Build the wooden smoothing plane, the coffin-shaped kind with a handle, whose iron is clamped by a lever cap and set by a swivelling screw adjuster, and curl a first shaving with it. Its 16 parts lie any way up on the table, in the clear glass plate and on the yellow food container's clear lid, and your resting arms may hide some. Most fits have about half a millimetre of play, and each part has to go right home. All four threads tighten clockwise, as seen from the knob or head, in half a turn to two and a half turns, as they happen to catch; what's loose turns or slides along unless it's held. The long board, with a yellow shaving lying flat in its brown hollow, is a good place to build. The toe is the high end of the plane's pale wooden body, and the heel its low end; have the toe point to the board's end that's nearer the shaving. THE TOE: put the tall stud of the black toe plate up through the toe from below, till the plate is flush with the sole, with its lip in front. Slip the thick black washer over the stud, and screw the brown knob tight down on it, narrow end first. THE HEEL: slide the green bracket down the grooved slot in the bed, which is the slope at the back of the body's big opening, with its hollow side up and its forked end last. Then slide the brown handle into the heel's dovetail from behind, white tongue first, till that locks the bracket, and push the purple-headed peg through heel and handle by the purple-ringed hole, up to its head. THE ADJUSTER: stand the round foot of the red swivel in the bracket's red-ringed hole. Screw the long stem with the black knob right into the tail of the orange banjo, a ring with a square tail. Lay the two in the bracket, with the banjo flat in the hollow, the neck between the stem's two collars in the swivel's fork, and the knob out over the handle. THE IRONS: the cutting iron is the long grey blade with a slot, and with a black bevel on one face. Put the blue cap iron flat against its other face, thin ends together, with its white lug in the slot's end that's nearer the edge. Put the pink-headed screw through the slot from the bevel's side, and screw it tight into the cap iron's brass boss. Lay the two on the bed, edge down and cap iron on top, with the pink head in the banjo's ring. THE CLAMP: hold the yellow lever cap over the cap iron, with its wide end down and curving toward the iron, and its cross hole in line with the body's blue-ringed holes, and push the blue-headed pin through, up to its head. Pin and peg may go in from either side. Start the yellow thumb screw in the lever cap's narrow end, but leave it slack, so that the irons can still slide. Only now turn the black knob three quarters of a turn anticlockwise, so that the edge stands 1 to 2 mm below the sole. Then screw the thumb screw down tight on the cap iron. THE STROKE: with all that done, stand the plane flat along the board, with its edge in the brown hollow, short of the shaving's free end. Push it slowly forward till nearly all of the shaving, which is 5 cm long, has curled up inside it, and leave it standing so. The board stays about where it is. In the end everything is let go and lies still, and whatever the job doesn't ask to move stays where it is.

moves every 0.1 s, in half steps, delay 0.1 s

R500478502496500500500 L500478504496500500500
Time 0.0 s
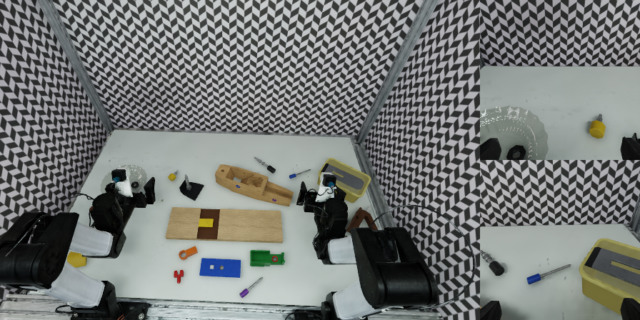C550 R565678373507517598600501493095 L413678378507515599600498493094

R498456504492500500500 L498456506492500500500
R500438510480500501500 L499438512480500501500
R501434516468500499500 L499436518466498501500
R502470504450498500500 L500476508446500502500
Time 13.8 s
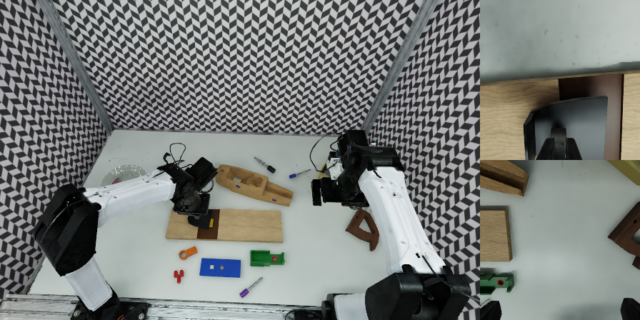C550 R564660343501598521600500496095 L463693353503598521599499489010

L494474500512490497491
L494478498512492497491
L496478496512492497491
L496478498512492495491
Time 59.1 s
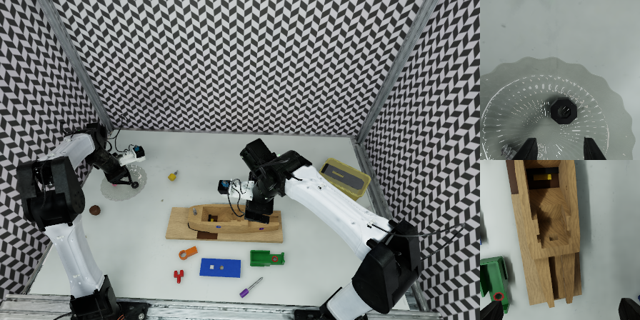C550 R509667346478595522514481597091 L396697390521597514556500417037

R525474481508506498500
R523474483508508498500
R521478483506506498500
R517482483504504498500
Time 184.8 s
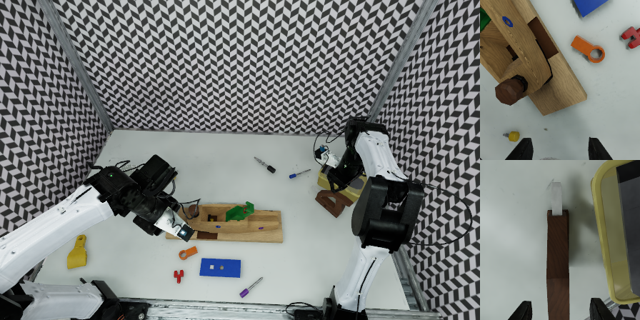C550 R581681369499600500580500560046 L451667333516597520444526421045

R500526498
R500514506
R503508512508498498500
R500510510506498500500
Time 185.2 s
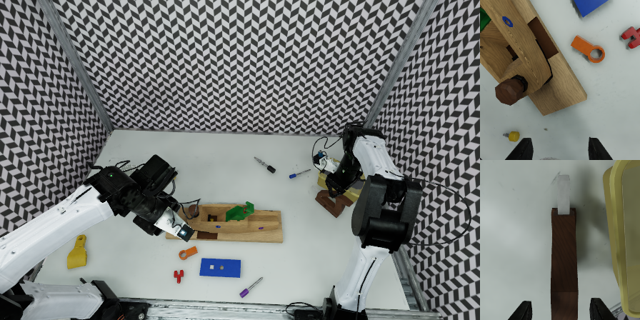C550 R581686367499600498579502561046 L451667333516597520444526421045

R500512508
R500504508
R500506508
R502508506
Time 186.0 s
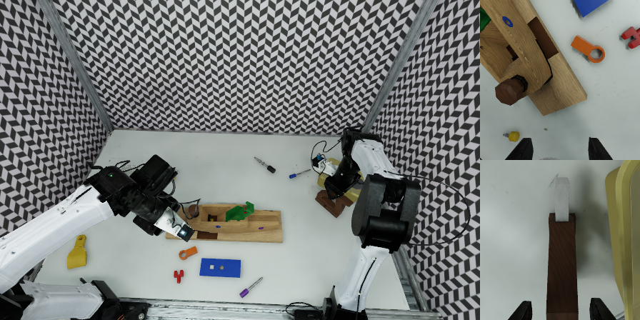C550 R581690368499600499579502561046 L451667333516597520444526421045

R500504506
R500500506
R500500504
hold
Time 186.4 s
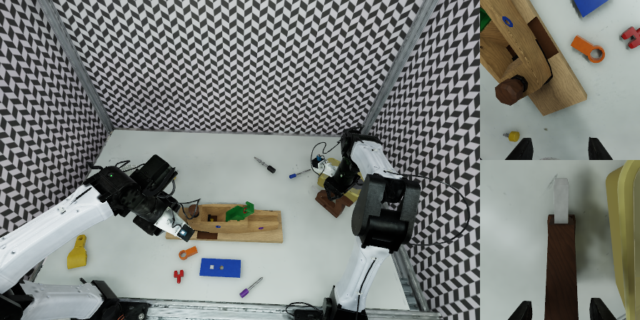C550 R581690368499600500579501561046 L451667333516597520444526421045

R500498504
hold
R500498502502500498460
R500498502502502498460
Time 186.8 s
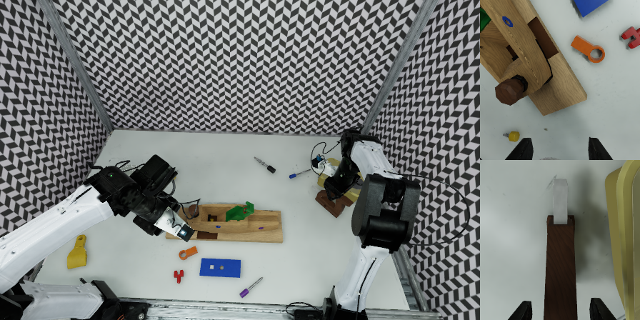C550 R581690368499600500579501561025 L451667333516597520444526421045

R500498502500500498474
R500498500500500500479
R500498500500500500479
R500498500500502500479
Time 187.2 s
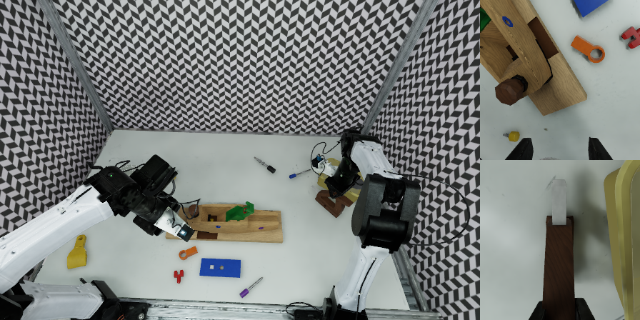C550 R581690368499600500579501561022 L451667333516597520444526421045

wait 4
R500490500 L509494512496502506510
R500480500 L519488525492506510510
R496456500500498500490 L534486549487510517506
R492434500500496500490 L541490560481514521500
R492436502 L528496545483514519500
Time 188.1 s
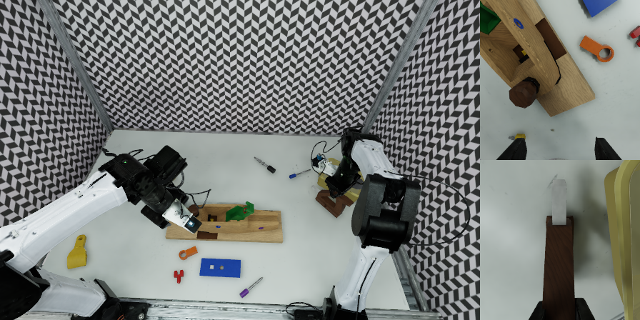C550 R581687369499600500579501561022 L457666340511598514440518422055

R477448489500484500490 L522514539481514519500
R461462476498470500490 L516526535479514521500
R457468474498468500490 L515526533481512519500
R451466470502460498490 L511538524485510515500
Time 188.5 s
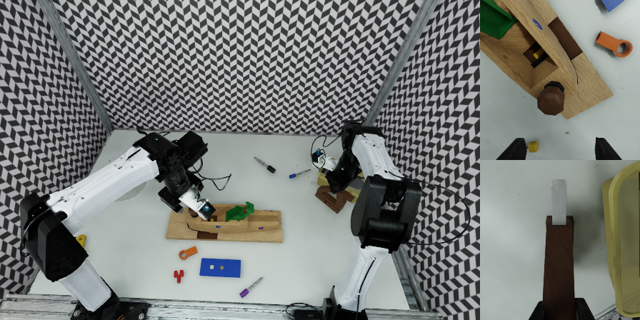C550 R578682368499600499574502567022 L464669350504600506434507425055

R448470464502454498490 L500542508489508513500
R442478461502448500490 L494526500492506508500
R440482461502444500490 L494516500494502506500
R442486461502444500490 L492510500
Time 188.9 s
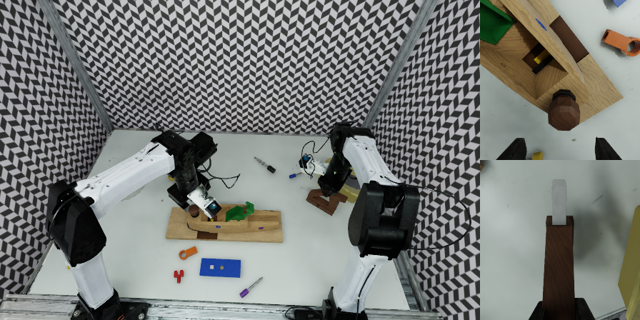C550 R569681362498600498557503582022 L464673351501600502431502427055

R442490463504444500490 L492508500
R444492462506444500490 L494508498
R444494464508444500490 L494508498
R463492478508460500490 L494506498
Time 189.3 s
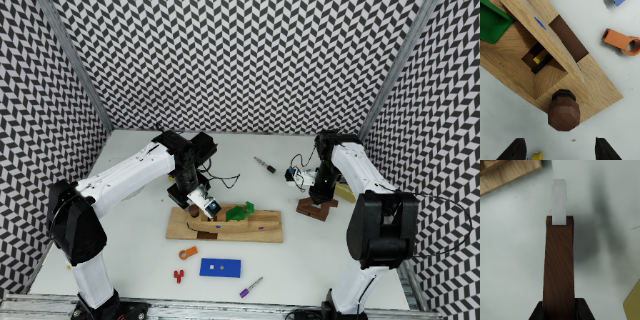C550 R559682355499600496534504594022 L464674351501600501431501427055

R467492481508464500490 L494504498
R469494485508468500490 L494500498
R467496479506468500490 L496500498
R469494481506472500490
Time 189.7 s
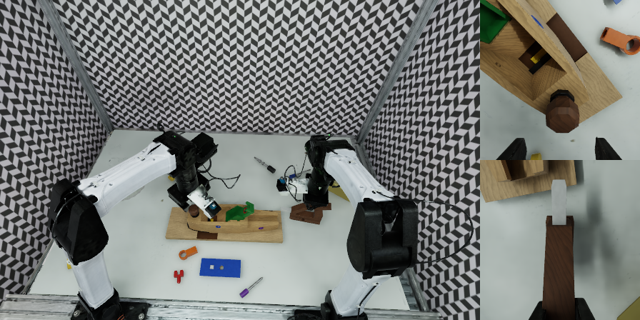C550 R553683352499600496518504598022 L464674351499600500431500427055

R477492487506478500490
R482490491506484500490
R482490493506486500490
R482490493506486500490
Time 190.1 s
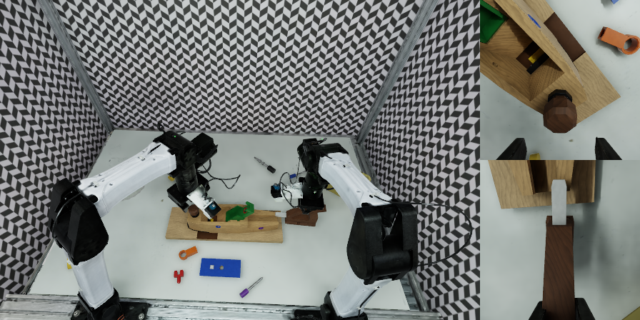C550 R550683350499600497511503599022 L463674350499600500431499427055

R482492493504488500490
R484492493504488500490
R488492495504490500490
R494492494504492500490
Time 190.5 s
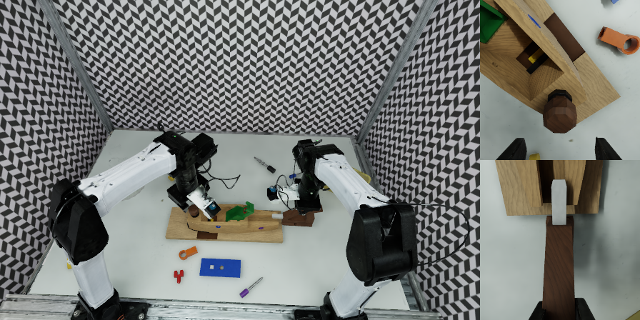C550 R547683350499600497507503600022 L463675350499600500431499427055

R498490496504494500490
R498490496504496500490
R498488498506496500490
R498488498506494500490
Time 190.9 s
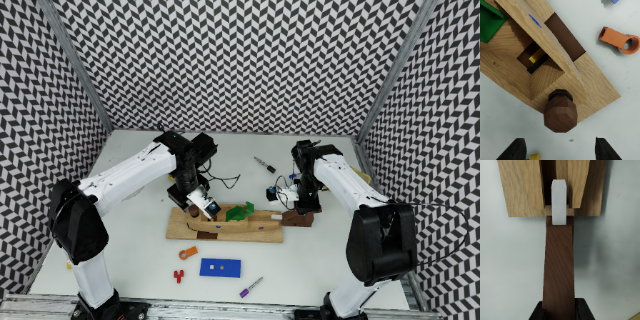C550 R547683349499600497506503600022 L463674351499600500431499427055

R500490498504496500490
R500494498
hold
hold
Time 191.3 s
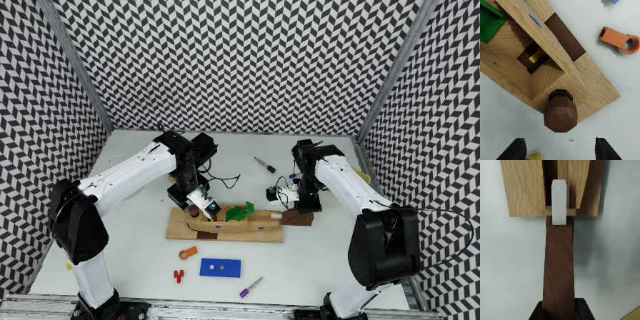C550 R547682349498600499505501600022 L463674351499600500431499427055

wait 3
L502516496500502500500
L502528494500504498500
L502536494
L502536494
L506528498
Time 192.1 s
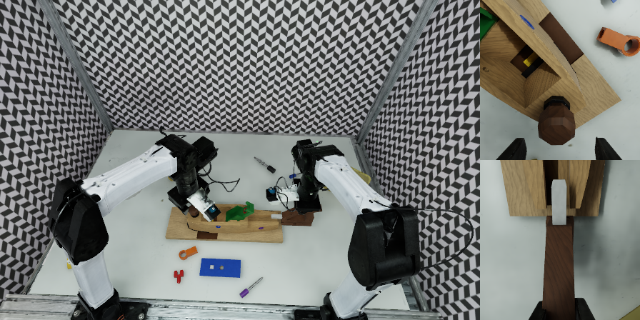C550 R547682349499600499504501600022 L463679350498600499431498428055

L506518500
L504514498
L504514498
L502516496
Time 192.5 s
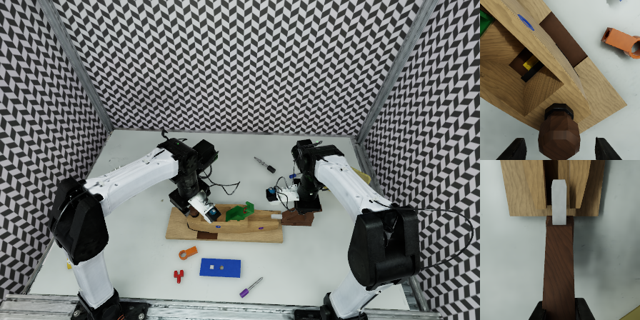C550 R547682349499600499504501600022 L463681350499600500431499428055

L502518496
L502518496
L502518496
L502512496
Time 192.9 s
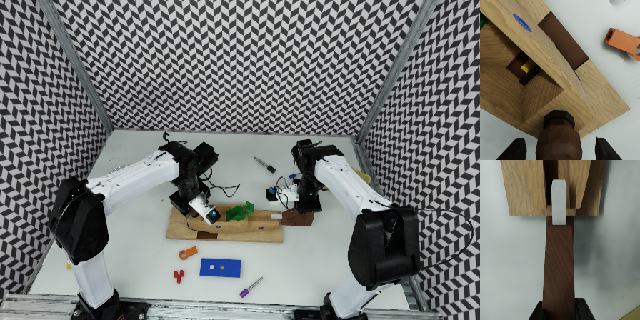C550 R547682349499600499504501600022 L463684350499600500430499428055

L502506496
L502504496
L502504494
L502502494
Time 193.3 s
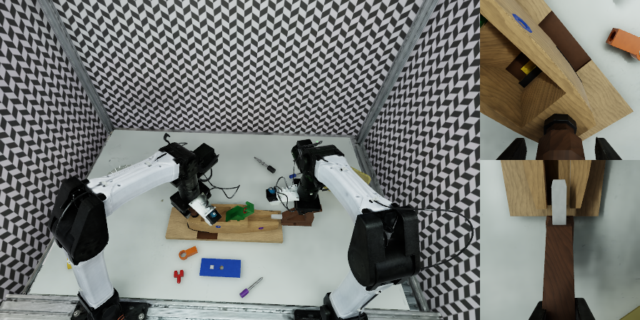C550 R547682349499600499504501600022 L463685350499600500430499428055

L502498496
L502496498
L502494498
L502494498
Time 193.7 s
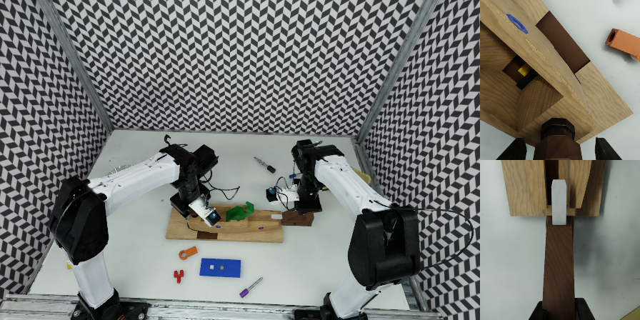C550 R547682349499600499504501600022 L463685350499600500430499428055

L500494498
hold
hold
L500500498500502500460
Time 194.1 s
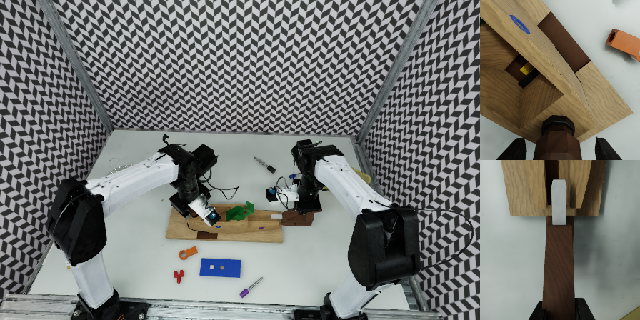C550 R547682349499600499504501600022 L463685350500600500430500428055

L500500498500502500460
L500500500500502500464
L500500500500500500471
L500500500500500502471
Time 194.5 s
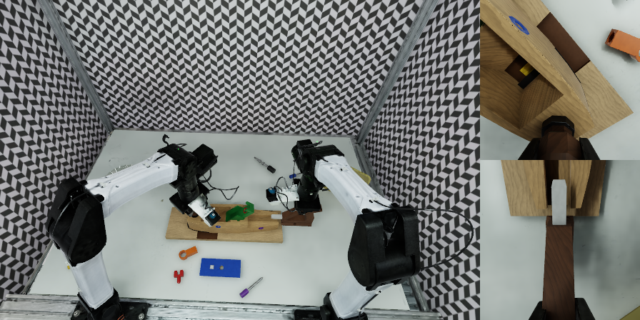C550 R547682349499600499504501600022 L463685350500600500430500429030

L500500500500500502471
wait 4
R498500500500502500490
R496500498500506500490
R496500498500510500490
R496500496500512500490
R496500496500510500490
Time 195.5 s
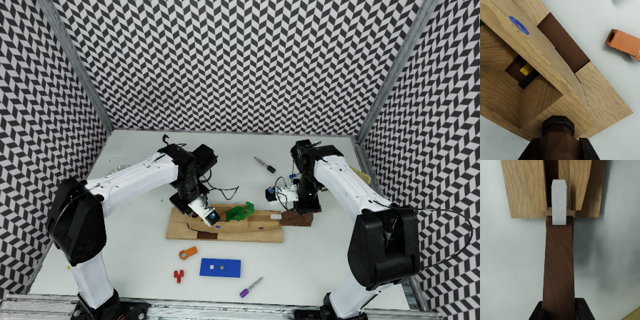C550 R546682349499600499507502600022 L463685350500600500430500429030

R494498498500508500490
R492496500
R492496500
R496496502
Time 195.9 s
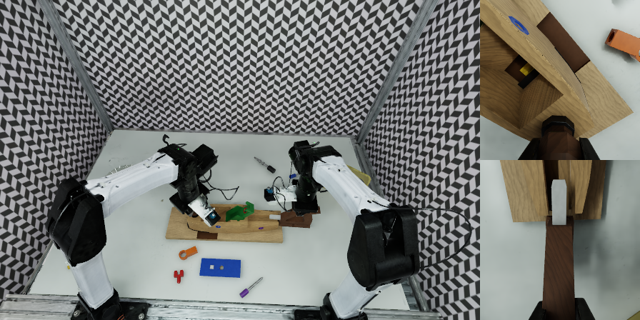C550 R545682348499600498509502600022 L463685350500600501430500429030

R498496504
R500496504
R500496504
R500496504
R500496504
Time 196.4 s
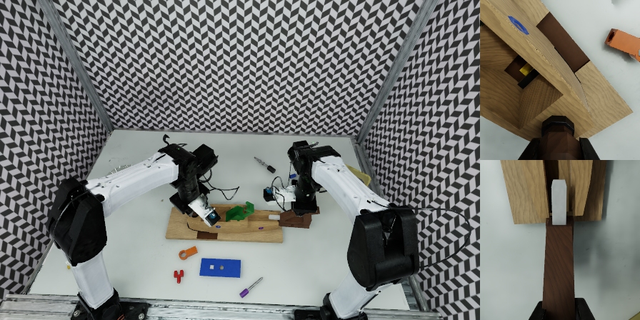C550 R545682348499600498510502600022 L463685350499600500430500429030

R500496504
R500496504
R500496504
R500496504
R500496504
R500498504
